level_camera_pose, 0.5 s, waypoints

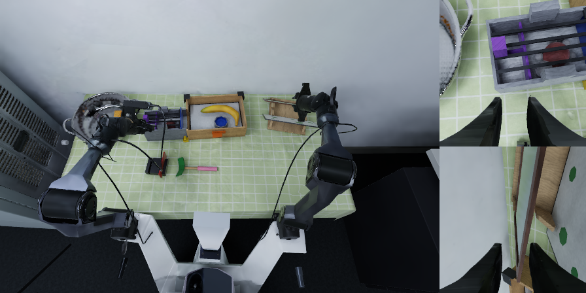R 324 740 591, -9 76 65, -3 65 -76, 21. L -289 761 483, 6 84 54, 100 -1 -9, 20. Camera 938, 2 89 46, 100 -2 0
R581685398491576565497565424021 L428690371506584554600499491020

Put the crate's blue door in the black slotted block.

R585686397495577564488563424020 L443693382501586551600499499020
